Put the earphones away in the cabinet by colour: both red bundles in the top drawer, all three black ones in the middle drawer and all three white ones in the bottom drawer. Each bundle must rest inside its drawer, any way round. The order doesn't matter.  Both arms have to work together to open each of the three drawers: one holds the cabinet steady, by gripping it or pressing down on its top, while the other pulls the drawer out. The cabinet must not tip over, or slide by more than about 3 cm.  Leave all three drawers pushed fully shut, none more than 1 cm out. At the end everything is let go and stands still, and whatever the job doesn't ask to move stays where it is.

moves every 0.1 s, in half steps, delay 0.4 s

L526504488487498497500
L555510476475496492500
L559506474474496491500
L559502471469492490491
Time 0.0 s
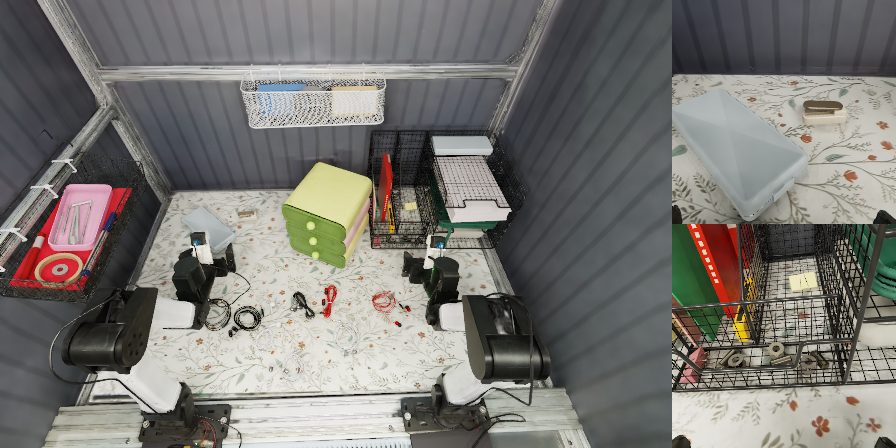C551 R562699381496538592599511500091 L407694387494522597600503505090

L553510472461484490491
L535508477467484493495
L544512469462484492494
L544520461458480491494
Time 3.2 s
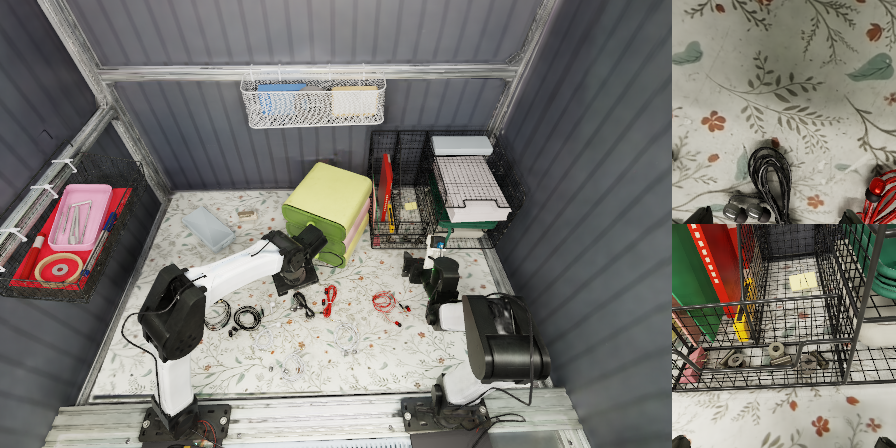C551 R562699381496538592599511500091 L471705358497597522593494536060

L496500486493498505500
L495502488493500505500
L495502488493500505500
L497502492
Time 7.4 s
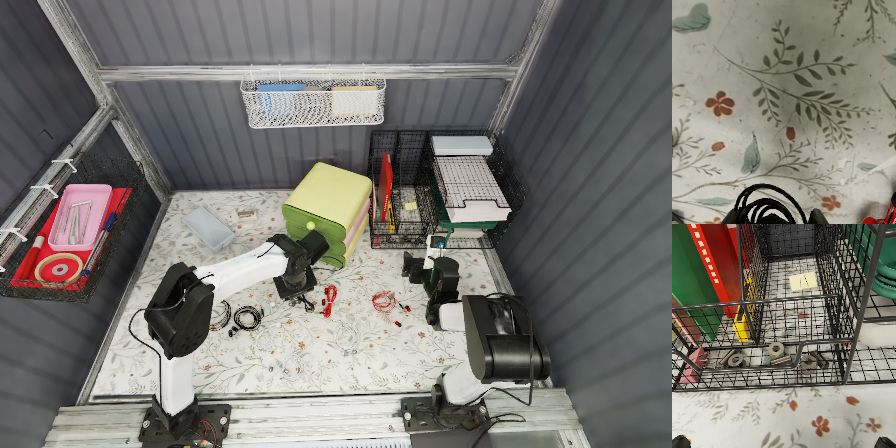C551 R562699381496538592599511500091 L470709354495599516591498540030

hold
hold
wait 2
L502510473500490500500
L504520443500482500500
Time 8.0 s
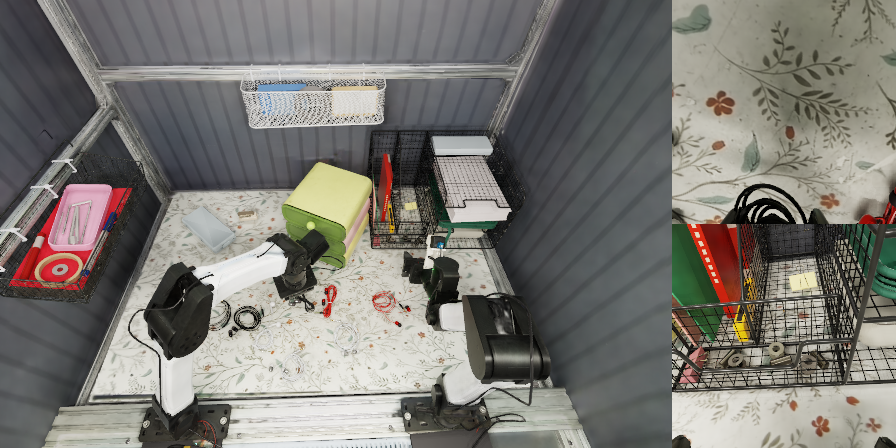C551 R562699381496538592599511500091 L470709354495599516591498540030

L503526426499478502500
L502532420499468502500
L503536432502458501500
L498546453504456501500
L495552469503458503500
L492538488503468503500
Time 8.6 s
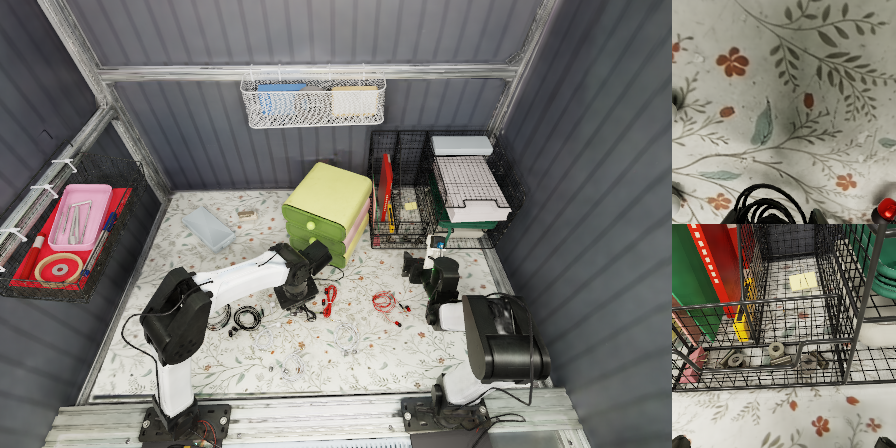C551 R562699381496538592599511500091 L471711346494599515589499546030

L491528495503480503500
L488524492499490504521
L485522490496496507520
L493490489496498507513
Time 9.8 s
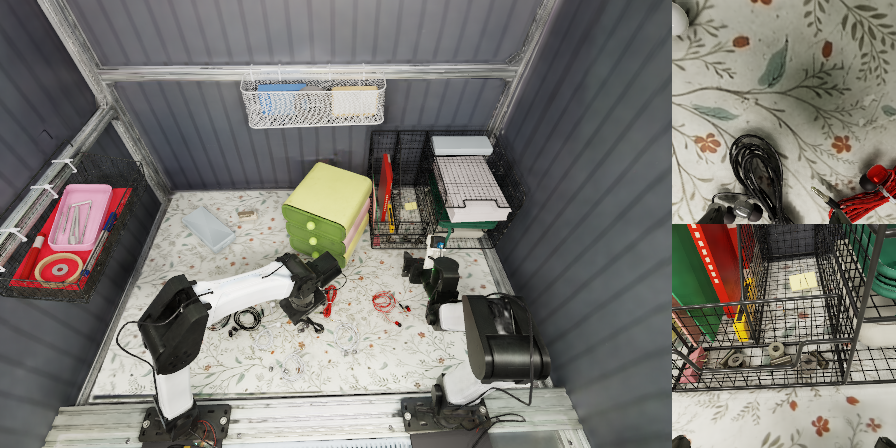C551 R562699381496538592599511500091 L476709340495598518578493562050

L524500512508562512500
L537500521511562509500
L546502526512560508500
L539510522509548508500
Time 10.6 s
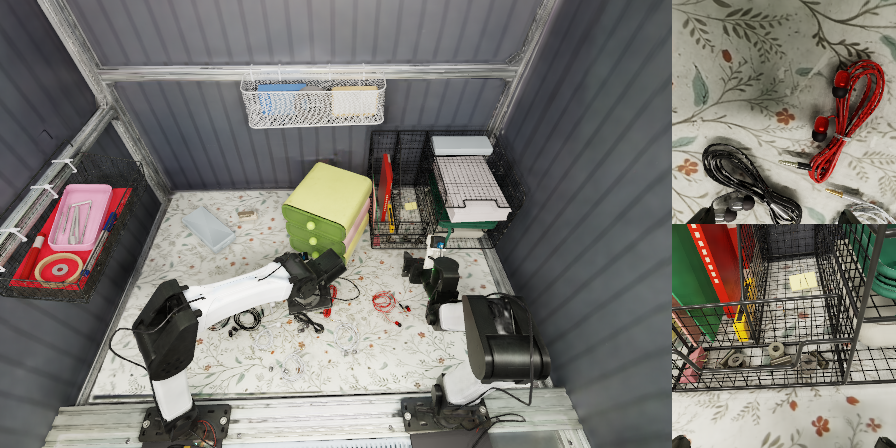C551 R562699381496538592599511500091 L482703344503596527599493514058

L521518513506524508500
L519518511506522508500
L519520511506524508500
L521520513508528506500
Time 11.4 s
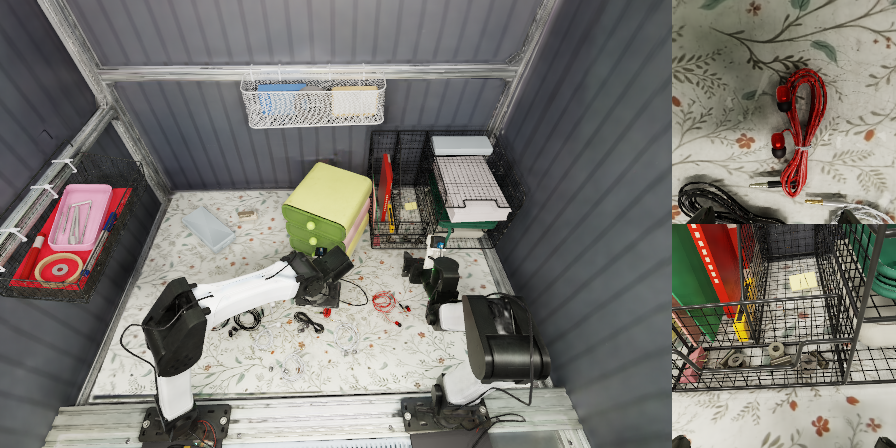C551 R562699381496538592599511500091 L488703348508595531599495488058

L509524505502508507500
L507524504502506507500
L506522502500506506500
L506520502502504504500
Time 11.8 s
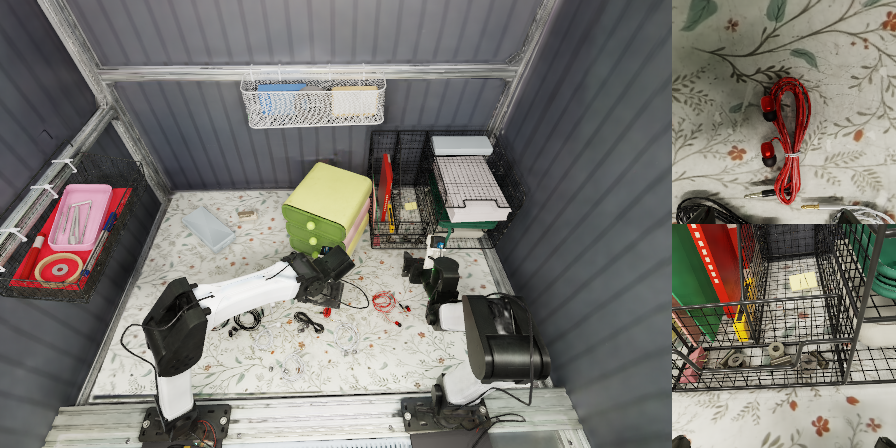C551 R562699381496538592599511500091 L490702349511594533598496479058

L504510501
L502504501
hold
hold
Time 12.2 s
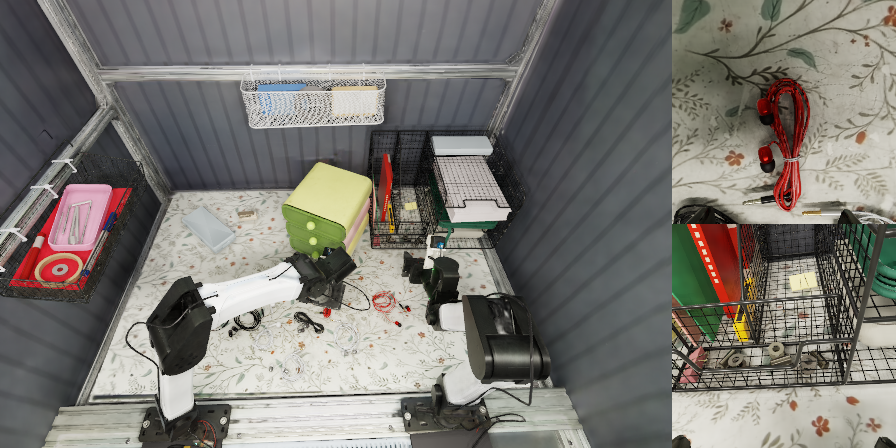C551 R562699381496538592599511500091 L490704349509594532597498477058

L497504497
L497504497
L495504496
L495504496
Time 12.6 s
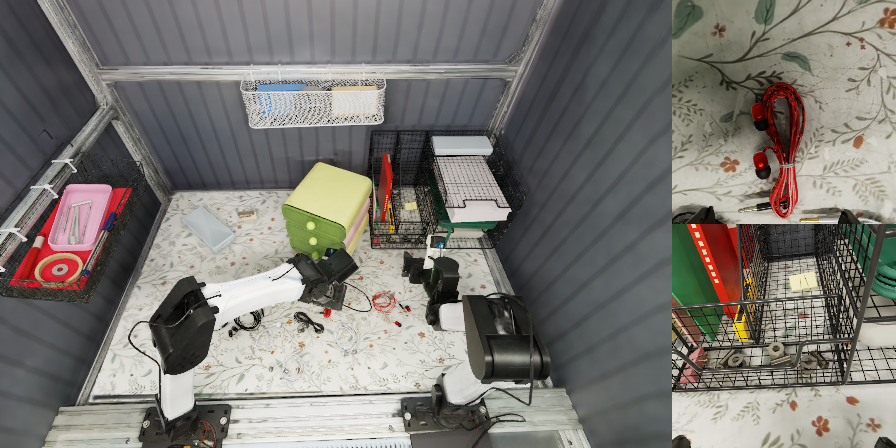C551 R562699381496538592599511500091 L491705350510594534597499476058

L497504497
L497504497
L497502497
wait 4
L494528500
L487558502
L485578505
L497570513
L509556523502500494500
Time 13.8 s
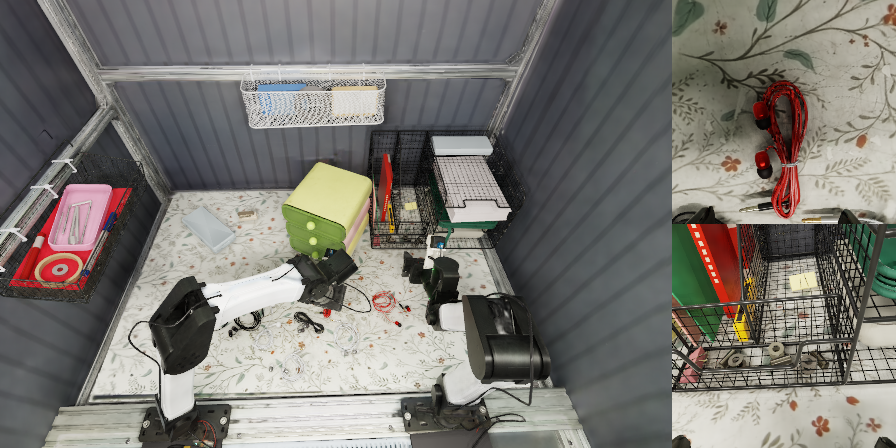C551 R562699381496538592599511500091 L491706349509594533597499476058

L512536526504500493500
L512524523504500493500
L507518516
L504524511
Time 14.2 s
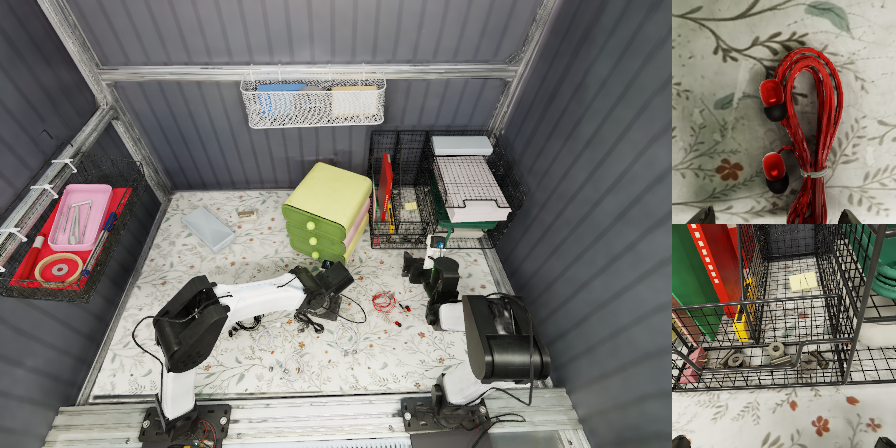C551 R562699381496538592599511500091 L488717347506595531597501476058

L499524507497502500494
L496526505496502502494
L495528503496502502488
L494528500494502500488
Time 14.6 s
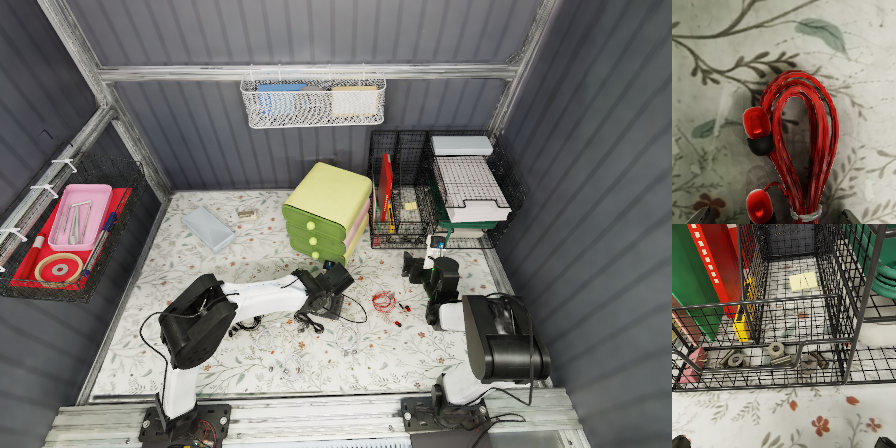C551 R562699381496538592599511500091 L490720350509594534597499476058

L493530499493500502488
L493530496493500502488
L495500493492502501488
L498470487490502502488
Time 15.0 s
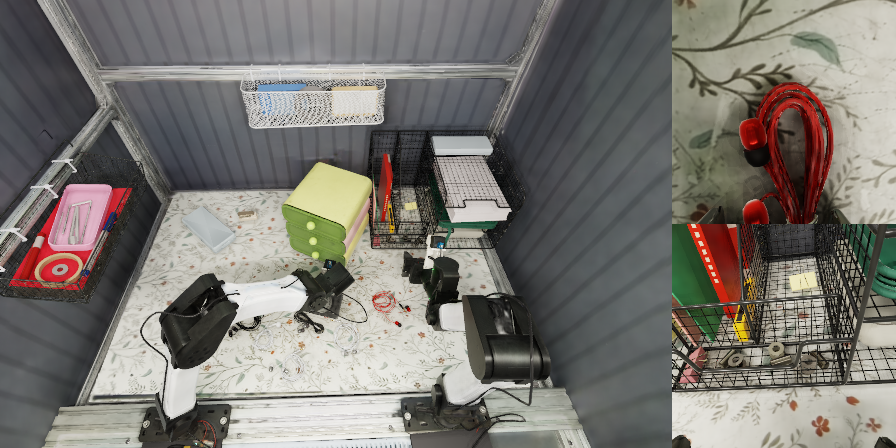C551 R562699381496538592599511500091 L490720351510593536597499476046

L500440484490502502488
L503412484492500501488
L506420492497500497488
L505436494500500494494
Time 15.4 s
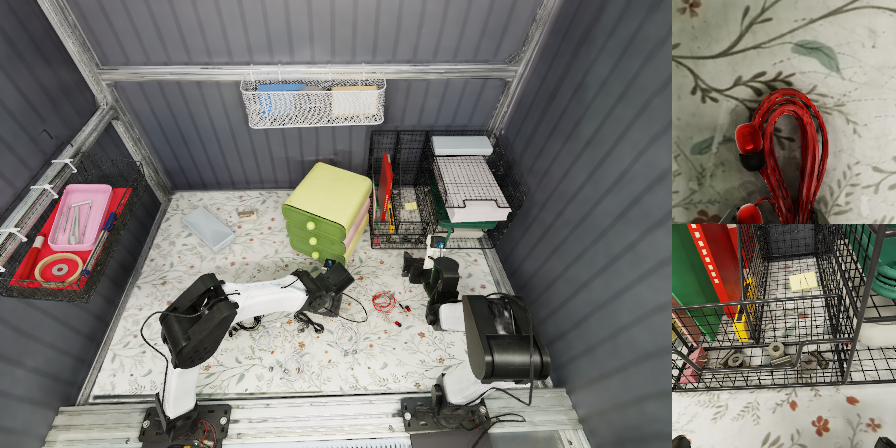C551 R562699381496538592599511500091 L490720351510593536597499476031

L505456494500500494494
L505466497500500494494
L510466501501500493504
L512466502502500491500
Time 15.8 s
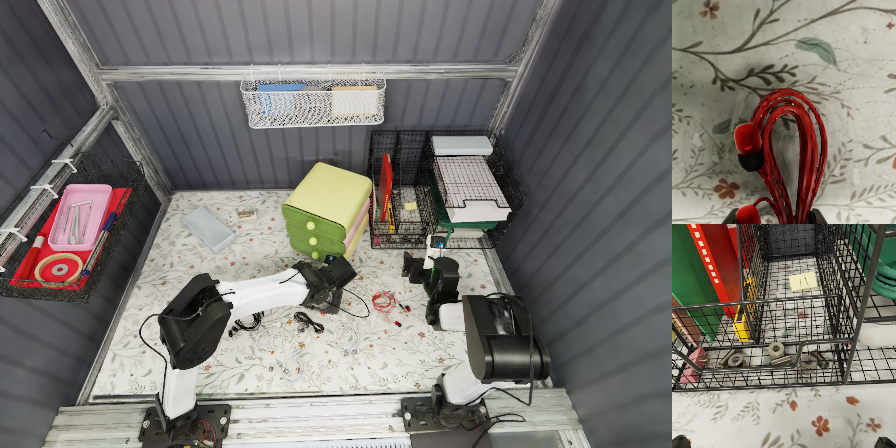C551 R562699381496538592599511500091 L489714350506594533597502476029

L513468503503498490500
L512474502502498491500
L509486502502500494500
L504498501
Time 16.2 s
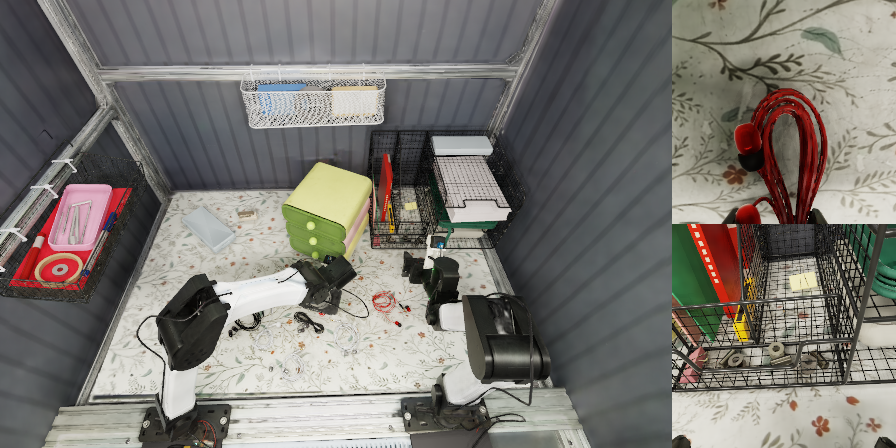C551 R562699381496538592599511500091 L488713349505595532597503475029

hold
hold
L498504499
hold
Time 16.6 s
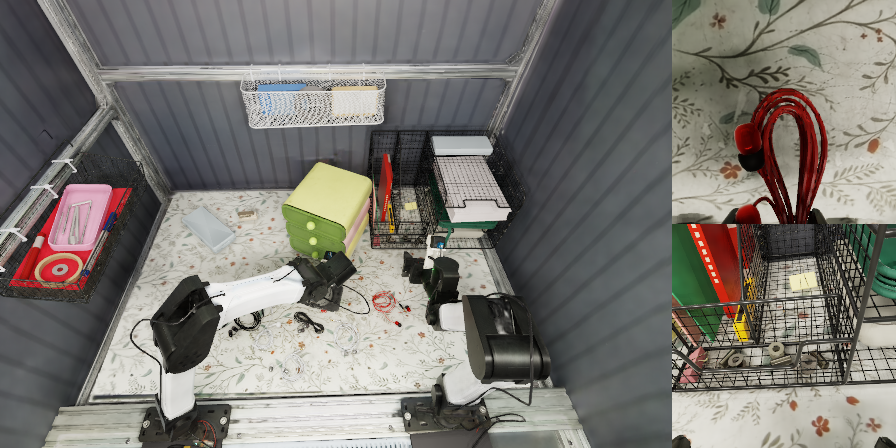C551 R562699381496538592599511500091 L490708349509594533597499476029

hold
L498504499
L497504497
L497504497
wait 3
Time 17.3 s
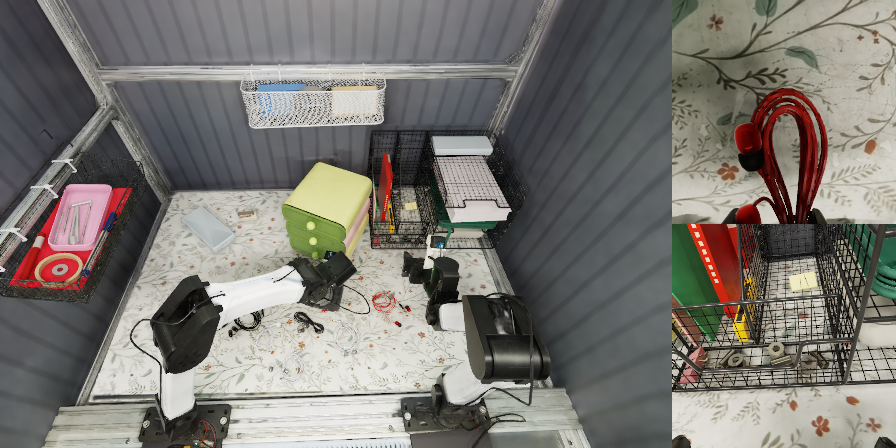C551 R562699381496538592599511500091 L490709350509594533597499476029

hold
L530496505
L559492508
L583490513503498500500
L587518519
L570550520498494512500
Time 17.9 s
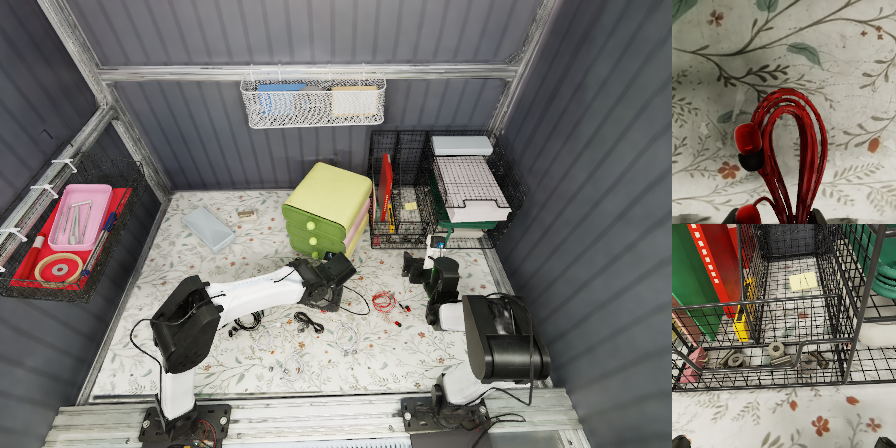C551 R562699381496538592599511500091 L490709349509594533597499476029

L547560519495494515500
L533566526494494513500
L528564529494496510500
L521566531495496509500
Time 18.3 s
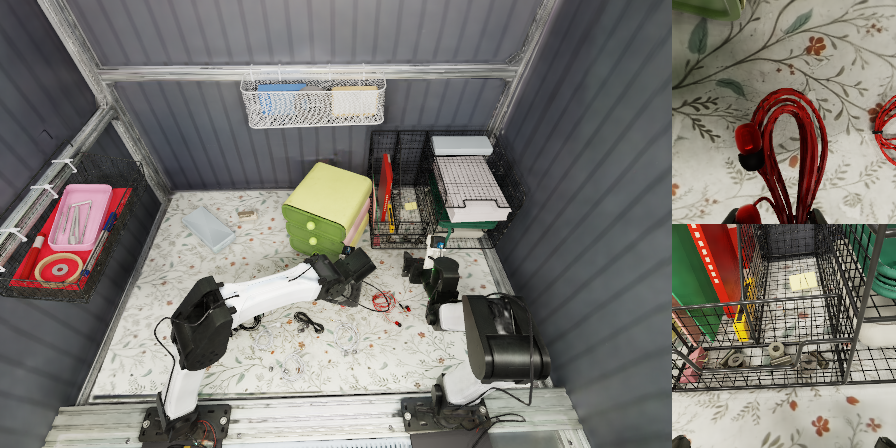C551 R562699381496538592599511500091 L505704351515592536596494473029

L509572526494496508500
L497562516494496508500
L495546512495496506500
L498530514497496503522
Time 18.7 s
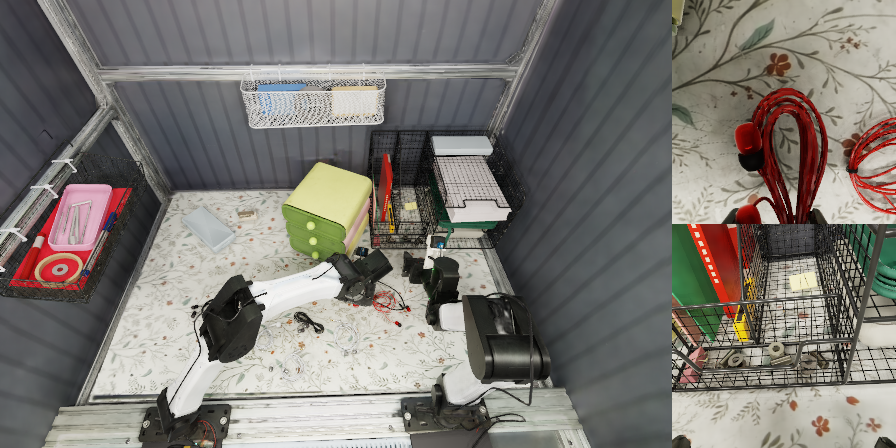C551 R562699381496538592599511500091 L513711355513593535597496474029

L498526514497496503522
L502496510497496503514
L505468507
L502470501496496505500
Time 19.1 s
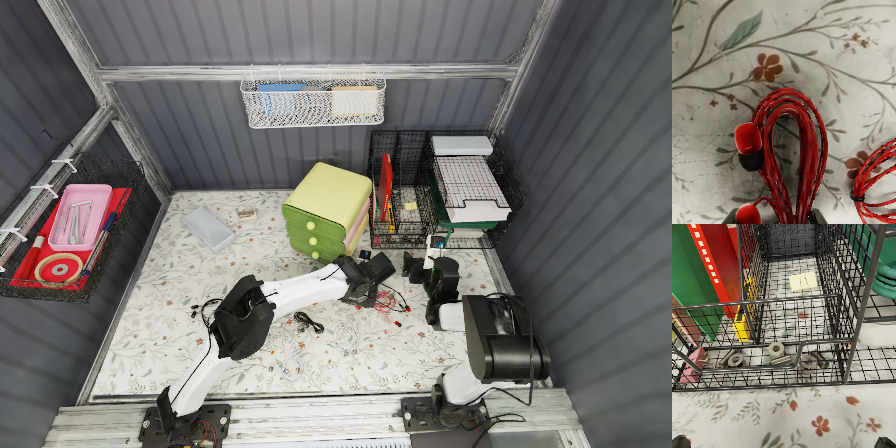C551 R562699381496538592599511500091 L514716355511594533597498474033

L478462495509502502500
L456462486518506500500
L455464488521506500500
R467470514497494497491 L458414509534510487500
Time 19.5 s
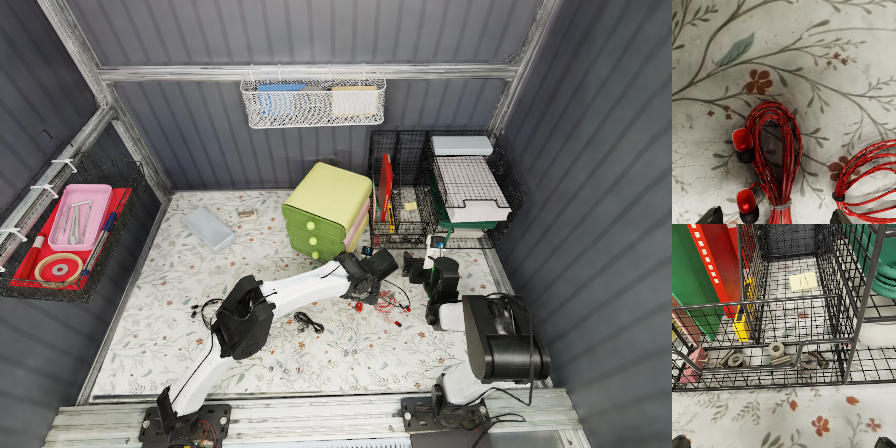C551 R562699381496538592599511500091 L517711357513593535597496475050

R434440531493486496491 L460388526547514479500
R411404543492482494479 L432386531551516480500
R413384544492484494484 L423380547555516479500
R422402530485486493476 L421386572556514477500
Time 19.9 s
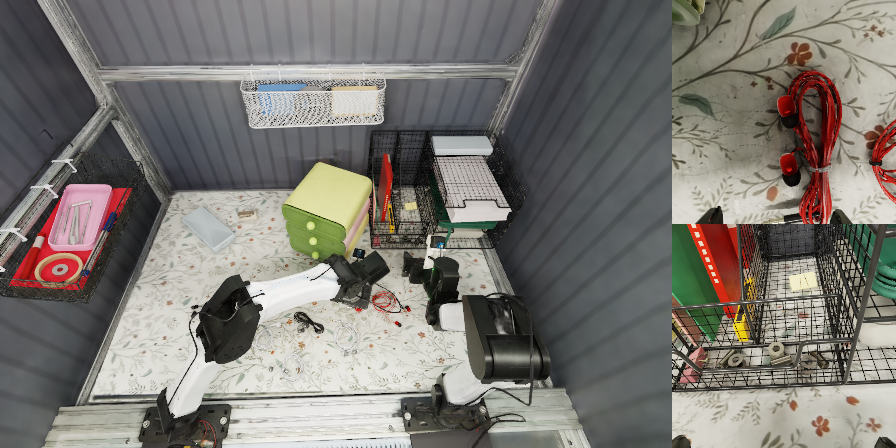C551 R562699381496539592599511500089 L509709354511592537596499474050

R425422523479486490484 L419394586558514478500
R436440516479488490476 L436412585552514482500
R443448514481488489484 L452426578547516485500
R450458513482490490491 L469434571543518484500
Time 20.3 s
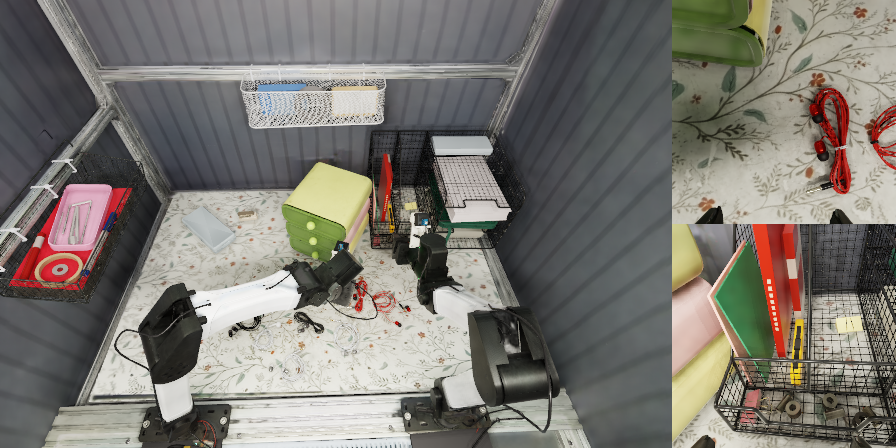C551 R547681389486536592599509511063 L498694355524581553594495465050

R467482508484494491500 L484450550532516488500
R461484512484492491484 L488452548532514488500
R454478516485488490485 L491450550534514487500
R440460525488484490492 L482452555537514487500
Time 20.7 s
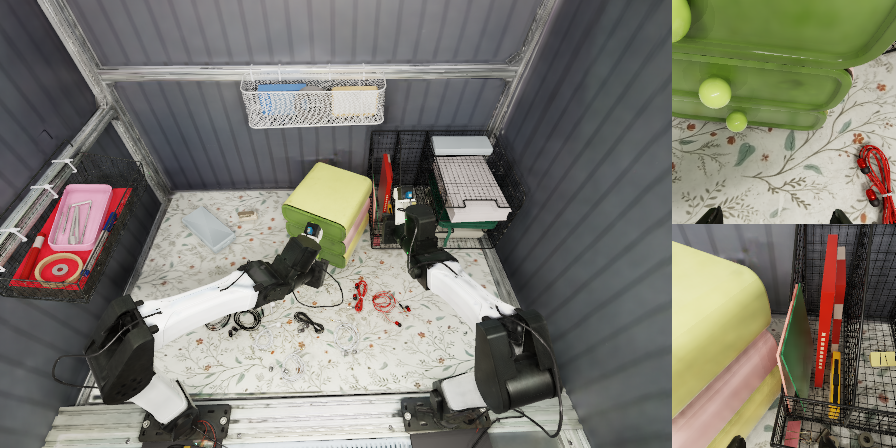C551 R536666394479540589598508519036 L484683367532566568592496462050

R453464515491488492500 L485456545533510489500
R447474516491484492487 L499454541533510489500
R442484519488482490487 L512454539534512487500
R427482530488476490494 L512458544537512487500
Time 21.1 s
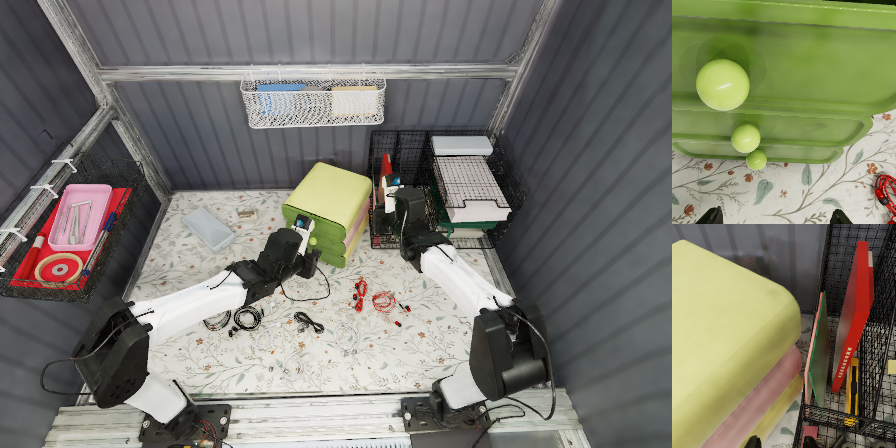C551 R529661397476546585597506524021 L480680374537556574590496457050

R441488520489480491500 L507472538529508491500
R438496518489478491494 L508486528520506496500
R432506521489474491494 L508494515513506498500
R425506526489472491500 L508498509508504499500
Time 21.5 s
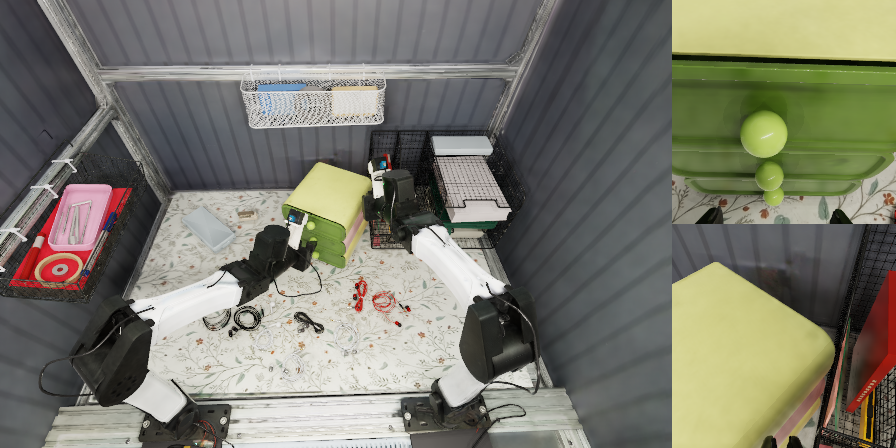C551 R520655402472549582595504530006 L478676380542544579589498454050

R425518526489470491500 L505504510506504500500
R433526520489470491500 L503506508
R447524513492474494500 L503508505
R458530506494476495500 L500506503
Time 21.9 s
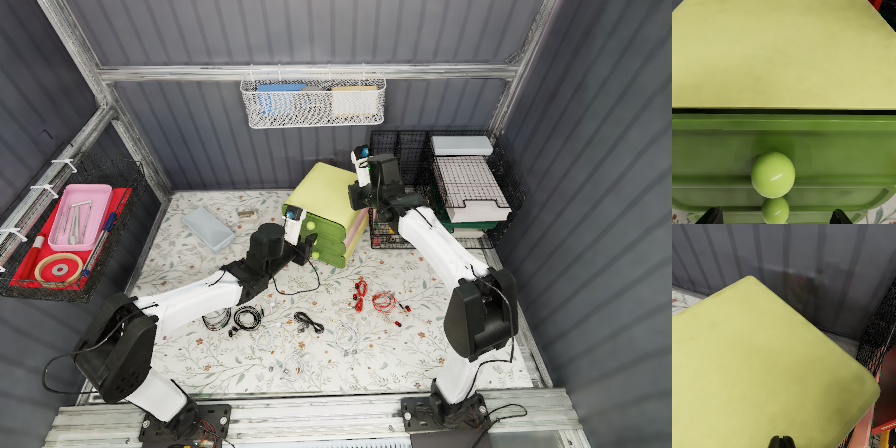C551 R511653407465553578592502540000 L479672383544536582588499453050

R467530501495476496500
R472522502497478497500
R477520499498484499500
R486516498500490500500
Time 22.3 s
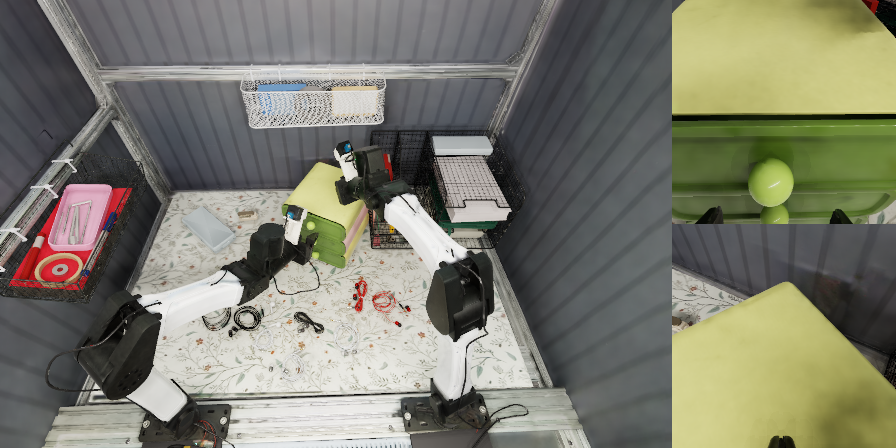C551 R502656412459557571587500550000 L480673384545535582587500452050

R493516496500494500500
R494520495
R495522493
R498528490
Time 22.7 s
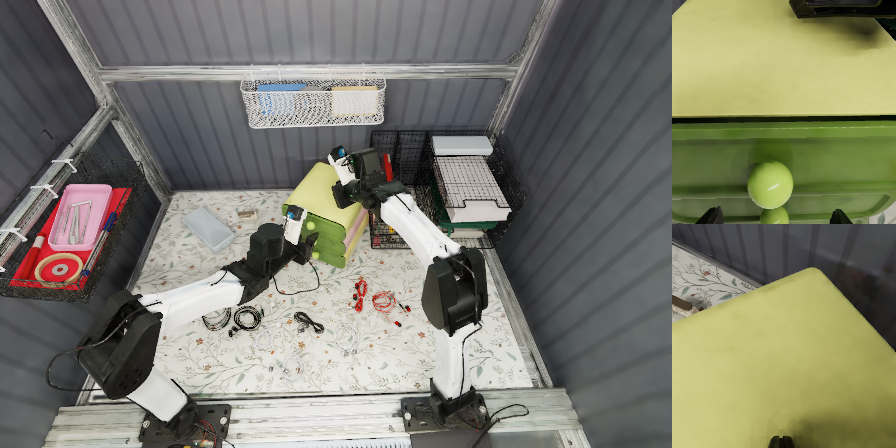C551 R499661412454559566582500557000 L480673384546534582587500451050

R500530487496496499500
R502530486493496496500
R500530484491496495500
R501530483491496495500
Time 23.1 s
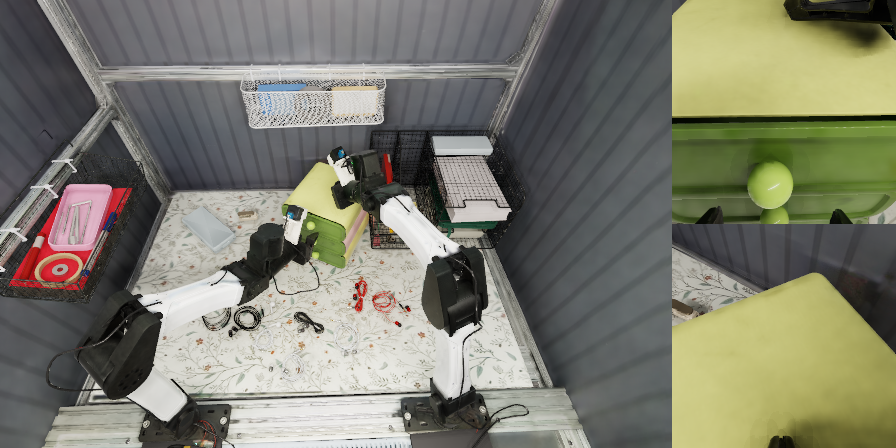C551 R499661413453557568582500557000 L480673384546534582587500451050

R503530484490496497500
R503530484488496495500
R503530484488496495500
R500530484488496495500
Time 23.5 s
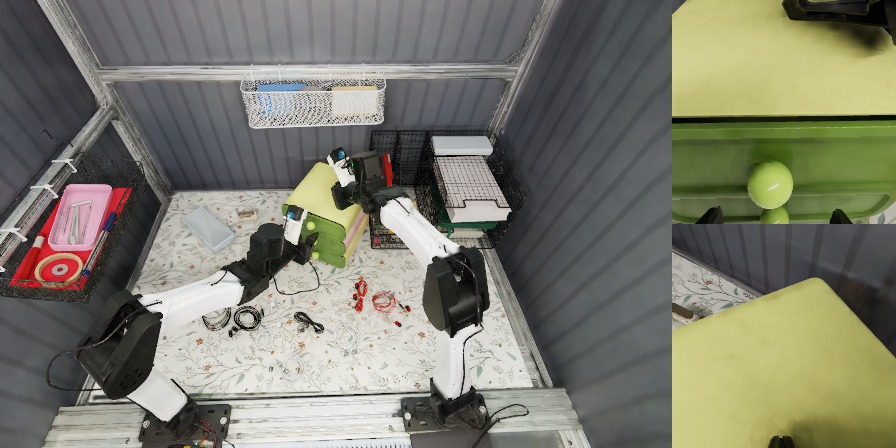C551 R498661413452555569582499558000 L480673384546534582587500451050

R500528484490498497500
R500526487490498497500
R503526490490500497500
R504526493490500497500
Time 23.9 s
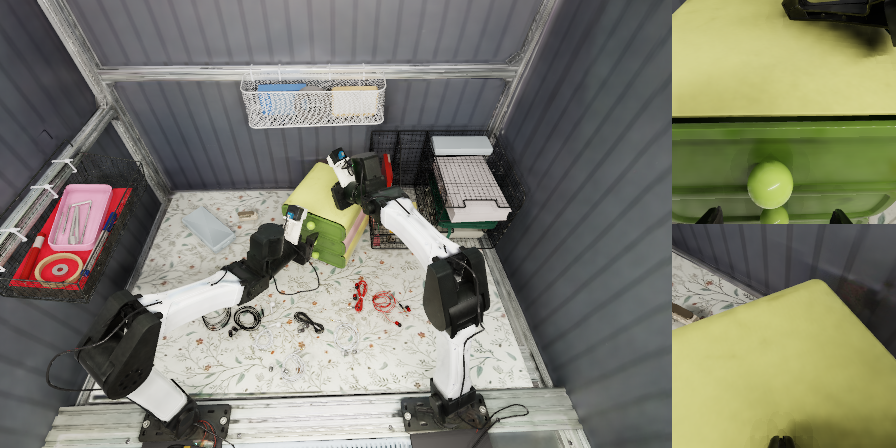C551 R498661413452554569581498558000 L480673384546534582587500451050

R504524493490500497500
R502524494490500497500
R502524494491500495500
R502524494493502496500
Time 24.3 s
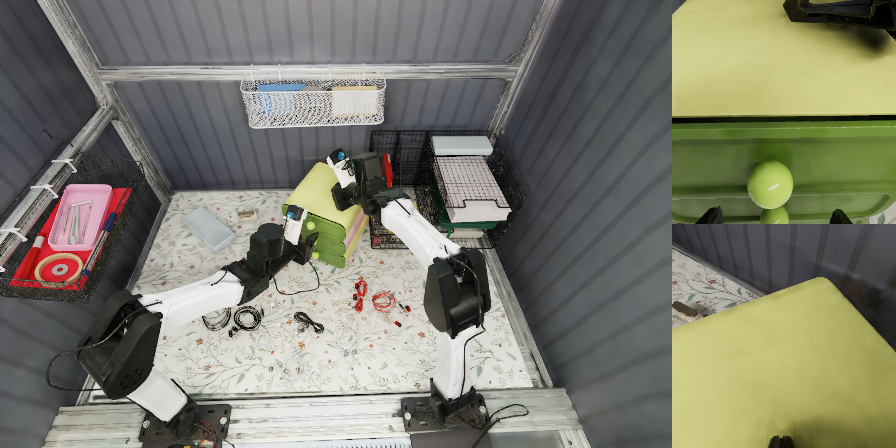C551 R498661412451554568581499559000 L480673384546534582587500451050

R504524495493502496500
R504524495493502496500
R504524495493502496500
R504522495493502496500
R504522495493502496500
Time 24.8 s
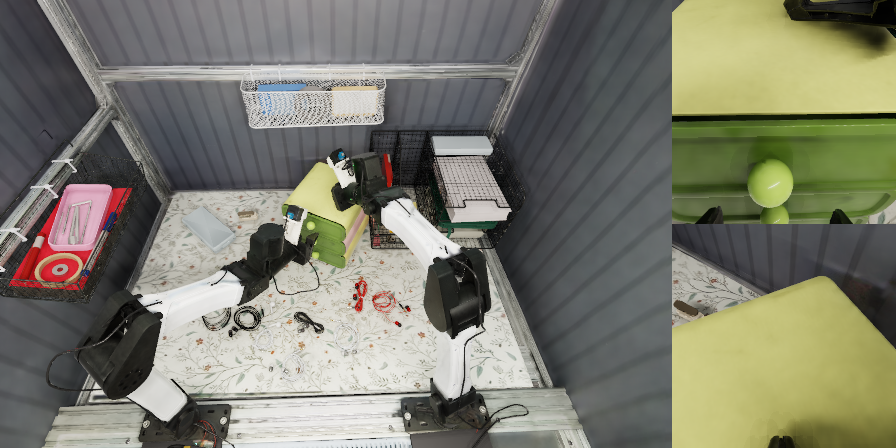C551 R498661412451555568581499559000 L480673384546534582587500451050

R504522495493502496500
R504522495493502496500
R504522495493502496500 L502500510
R504522495493502496500 L504500520
R504522495493502496500 L506498524
R504522495493502496500 L509486526
R504522495493502496500 L512472520505502497492
R504522495493502496500 L511468518507502495492
R504522495493502496500 L511472512505502497489
R504522495493502496500 L509476508505502497493
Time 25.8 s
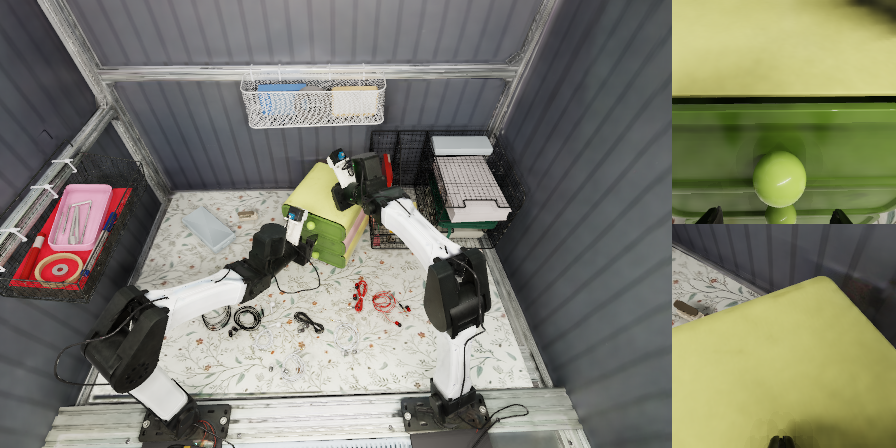C551 R498661412451555568581499559000 L479677386544538582588501452050

R504522495493502496500 L509478508505502497500
R504522495493502496500 L508478506505502497500
R504522495493502496500 L508478506505502497500
R504522495493502496500 L508478506505502497500
